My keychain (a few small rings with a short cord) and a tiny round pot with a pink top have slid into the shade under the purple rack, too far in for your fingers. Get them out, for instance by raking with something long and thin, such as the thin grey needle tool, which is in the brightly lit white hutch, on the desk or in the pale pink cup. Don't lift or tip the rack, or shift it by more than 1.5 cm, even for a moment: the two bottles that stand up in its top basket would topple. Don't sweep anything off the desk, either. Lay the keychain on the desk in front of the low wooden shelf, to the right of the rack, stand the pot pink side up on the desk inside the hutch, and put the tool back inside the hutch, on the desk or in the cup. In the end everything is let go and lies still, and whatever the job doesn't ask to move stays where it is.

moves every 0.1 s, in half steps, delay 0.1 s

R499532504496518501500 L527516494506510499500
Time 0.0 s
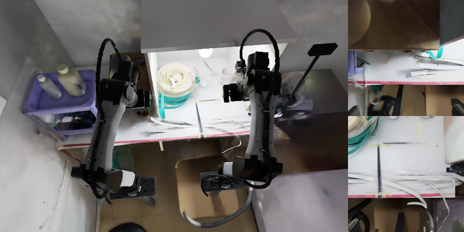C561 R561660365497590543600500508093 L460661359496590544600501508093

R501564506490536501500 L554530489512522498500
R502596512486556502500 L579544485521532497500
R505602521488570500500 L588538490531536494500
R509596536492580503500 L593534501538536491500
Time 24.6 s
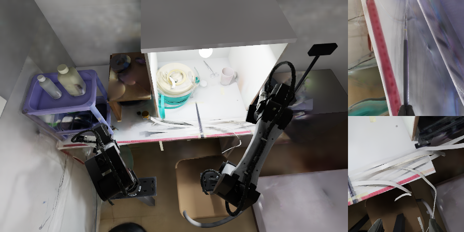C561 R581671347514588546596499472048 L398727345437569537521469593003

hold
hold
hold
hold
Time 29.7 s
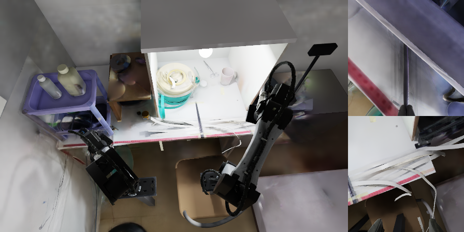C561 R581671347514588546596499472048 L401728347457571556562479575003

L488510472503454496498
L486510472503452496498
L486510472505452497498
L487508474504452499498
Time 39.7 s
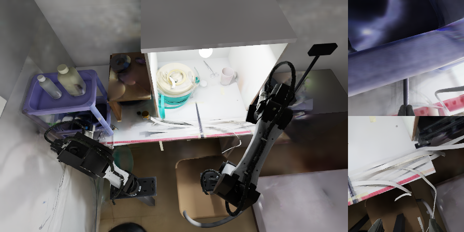C561 R581671347514588546596499472048 L401727347511572569599496488003

L493498509500450484498
L492498511502448486498
L492496511502448486498
L491496509504448488498
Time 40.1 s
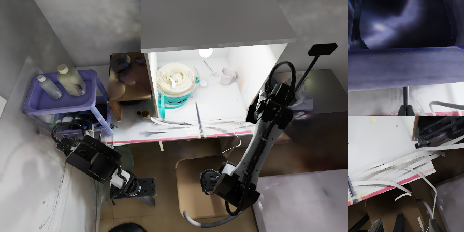C561 R581671347514588546596499472048 L403727348502571570599488510003

L487496508506446489498
L485494506505446493498
L483494506507444495498
L483492504507444495498
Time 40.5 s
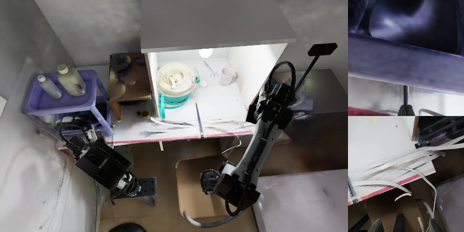C561 R581671347514588546596499472048 L406727348490571570593481532003

L481492503507444495498
L480492501508444497498
L480492499508442499498
L480492497508442499498
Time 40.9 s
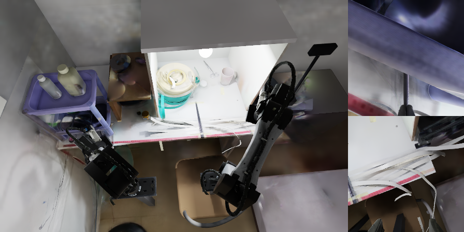C561 R581671347514588546596499472048 L407727349479570568584477550003

L478490495508442499498
L477490493510440501498
L477490491510440501498
L479490489512440502498
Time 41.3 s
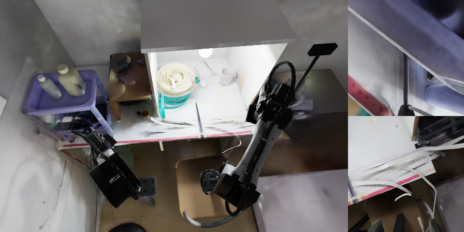C561 R581671347514588546596499472048 L409727349466570563570473566003

L478490485512440502498
L478490481512440502498
L481490479512438502498
L487494474508442499498
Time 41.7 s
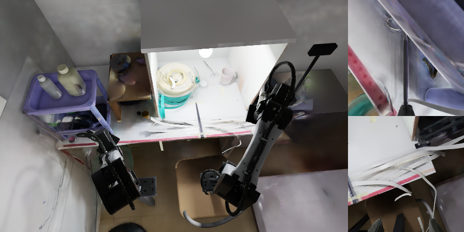C561 R581671347514588546596499472048 L410727348452568556550469581003

L496500467506448499498
L499506464501456496498
L501510462498464498498
L495508467496474499498
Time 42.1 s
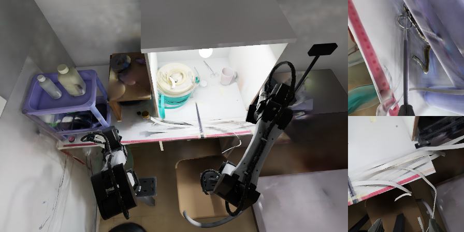C561 R581671347514588546596499472048 L412727346446568550536465587003

L489506474496480501498
L487504480495486503498
L488504486495490505498
L490504486495492505498
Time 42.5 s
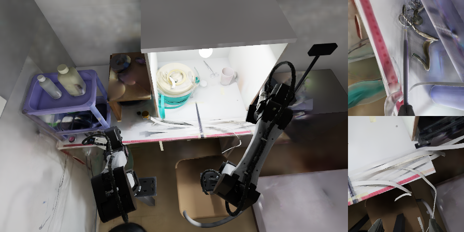C561 R581671347514588546596499472048 L413727344444569547529464588003

L489504488495492505498
L491504489495494503498
L495502493
L496502497
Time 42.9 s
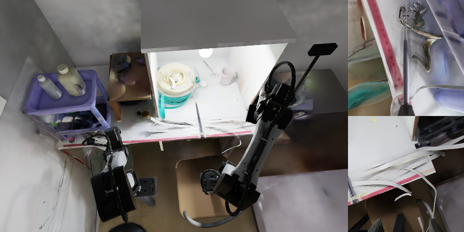C561 R581671347514588546596499472048 L412727343441568544527466590003

hold
hold
hold
hold
